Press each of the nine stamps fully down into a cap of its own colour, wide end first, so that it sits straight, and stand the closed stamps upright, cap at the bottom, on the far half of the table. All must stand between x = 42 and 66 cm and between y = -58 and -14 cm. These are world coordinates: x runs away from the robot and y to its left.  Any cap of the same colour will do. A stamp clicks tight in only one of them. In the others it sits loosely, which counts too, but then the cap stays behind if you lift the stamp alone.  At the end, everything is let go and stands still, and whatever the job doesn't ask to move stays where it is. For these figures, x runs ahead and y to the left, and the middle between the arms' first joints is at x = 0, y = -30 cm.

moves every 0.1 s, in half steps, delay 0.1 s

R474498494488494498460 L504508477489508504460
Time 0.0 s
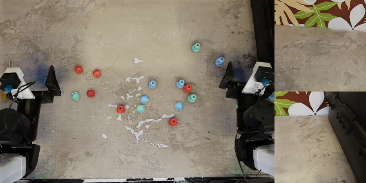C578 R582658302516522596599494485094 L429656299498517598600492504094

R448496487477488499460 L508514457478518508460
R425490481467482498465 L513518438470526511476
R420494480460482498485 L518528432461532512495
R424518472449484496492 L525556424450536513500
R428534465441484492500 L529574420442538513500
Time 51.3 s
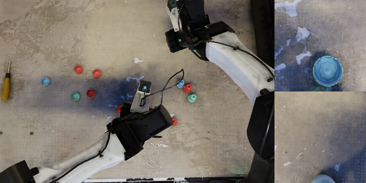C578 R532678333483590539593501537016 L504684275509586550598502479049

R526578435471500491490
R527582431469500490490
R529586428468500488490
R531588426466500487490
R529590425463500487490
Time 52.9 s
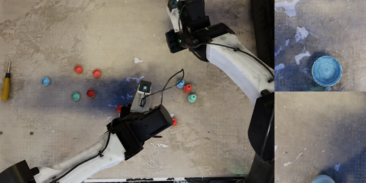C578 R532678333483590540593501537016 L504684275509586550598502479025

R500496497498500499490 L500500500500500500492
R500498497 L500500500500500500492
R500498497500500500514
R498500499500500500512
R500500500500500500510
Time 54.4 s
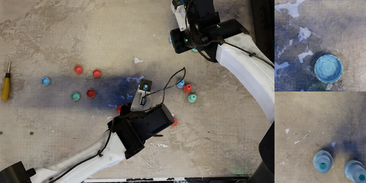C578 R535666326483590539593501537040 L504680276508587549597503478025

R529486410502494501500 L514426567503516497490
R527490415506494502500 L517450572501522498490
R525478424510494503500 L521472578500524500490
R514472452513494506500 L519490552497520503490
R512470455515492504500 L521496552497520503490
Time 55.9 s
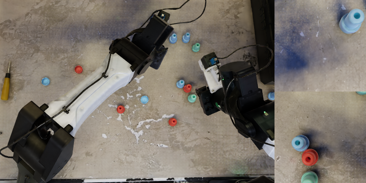C578 R550662284481589542592501539040 L514671322523586546588502453025

R503514463502492501500 L527494539498520499490
R496524465503492503500 L529506537497520500490
R493534468503492503500 L539508544503518497490
R489532483505494504500 L537512537504516495490
R487520497507496504500 L525522513500512497490
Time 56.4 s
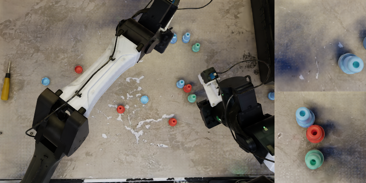C578 R551667276481590539591501542040 L520672333528585545583502444025

R487514502509498505500 L521524502498510499490
R490514502506500505500 L515524497498506499490
R493512502 L514514499
R496508502 L514512499500504497490
R497504500 L514516499
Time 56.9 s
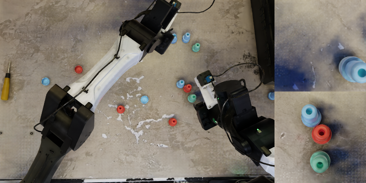C578 R550670276480589540590501543040 L521678334529586542581502442025

R498504499 L513520498498504499490
R498504499 L514522496
R500506497 L512522495
R500506497 L511520496498502499490
R500506497 L513514498
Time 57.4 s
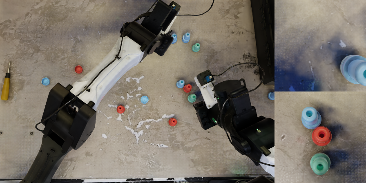C578 R549670277480589541590501543040 L521681333528587541581502441025

R500504497 L513506500
R500504497 L513500500
L512496502
L512496502
L512496502
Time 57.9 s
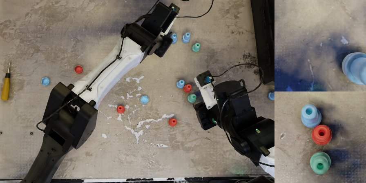C578 R550670276480589541590501543040 L521683333527587540581502441025

L513496500
L513496500
R499494502 L513496500
R497494503 L512496502
R499496502 L512496502
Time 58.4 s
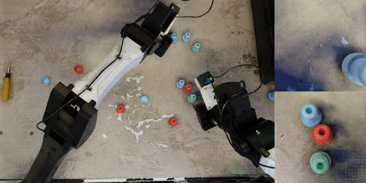C578 R550670276479589542590501543040 L521683333528587541581502441025

L512496502
L512496502
L510496501
L510494501
L510494501
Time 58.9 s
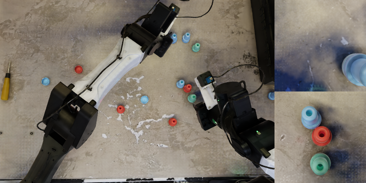C578 R549670276479588542590501543040 L521683333528587541581502441025

L510494501
L510494501
L508494499
L508494499
L508494499
L508494499
L508494499
L508494499
L508494499
L508494499
R495516506 L508500499
R490526512 L508506499
R486534517 L508510499
R486532517 L507510498498502499514
R489524519 L504512495498502499513
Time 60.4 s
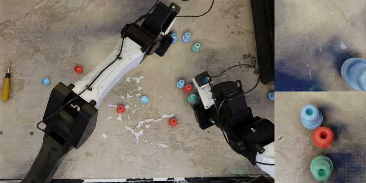C578 R549674277479589541590501543040 L522683334529586542581501441026

R490518521 L504510495497500500509
R492516519 L504506495
R493518515 L503504497
R494518513 L503502497
R494518513 L504500498
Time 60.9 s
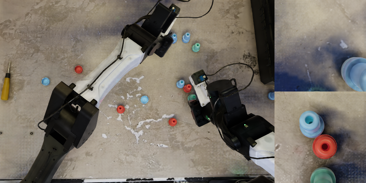C578 R547677279479588542590502543040 L522684333529587541581501441037

R495514512 L503500497
R496510507 L503500497
R498506506 L504500498
R499506504 L504498498
R499508502 L504500498
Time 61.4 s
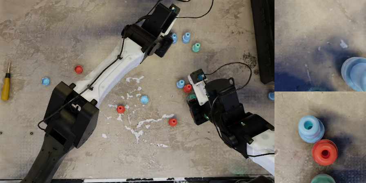C578 R547678280478588542590502543040 L522685333529587541581501441037

R499508502 L504498498
R499508502 L504498498
R499506502 L504496498
R499506502 L504496498
R500506503 L504496498
R500506503 L504496498
R500506503 L504496498
R500504503 L504496498
R500504503 L504496498
R502504501 L504496498
R502504501 L504496498
R500504503 L504496498
R500504503 L504498498
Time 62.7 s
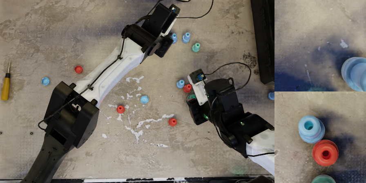C578 R547679280478588542590502543040 L522685333529587541581501441037

R502504501 L503498497
R500504503
R500504503
R500504503
R500504503
R500504503
hold
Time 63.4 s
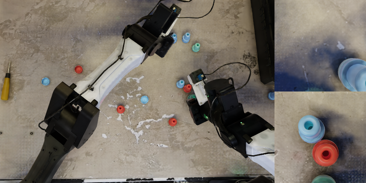C578 R547679280478588542590502543040 L522684333529587541581501441037

hold
hold
hold
R499498502501500498469 L495474496
R500498500501500498469 L492446491
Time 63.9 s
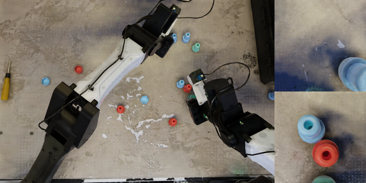C578 R547679280479588542590502543033 L522685333529587540581501441037

R500470500500500500483 L478412479500498500507
R502442501500500500492 L466376469504496498507
R497416510498500499492 L447374460505494497500
R492400519498500499493 L432390456507492495500
R494410516494500498490 L428424458507492495500
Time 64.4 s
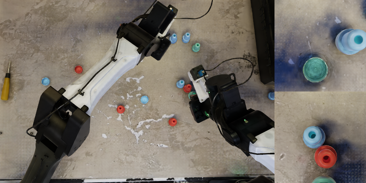C578 R545671283478588543590502543017 L517676326526589537581500442043

R488446524490500494490 L423456464508490496500
R483476535484500491490 L421470470508490496500
R477496549482500490490 L424466472510490495500
R472502558484500491490 L428454476514490493500
R470496561487500494490 L431448476515490492500
